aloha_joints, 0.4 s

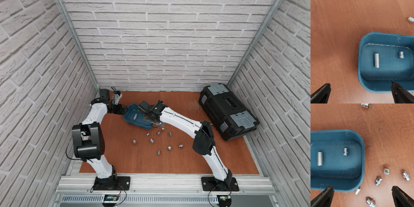R joints 54 131 125 -68 25 70, 354 65 140, 48 -4 -88, -30 -94 -12, 87. L joints 8 99 75 -36 21 16, 431 305 139, 51 -28 -81, -30 -94 14, 86. Camera -129 70 894, 63 -1 -77, 0 -100 1
[0.136, 1.731, 1.312, -0.632, 0.358, 0.277, 0.98, 0.951, 2.286, 2.176, -1.183, 0.437, 1.225, 1.00]

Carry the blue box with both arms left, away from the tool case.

done
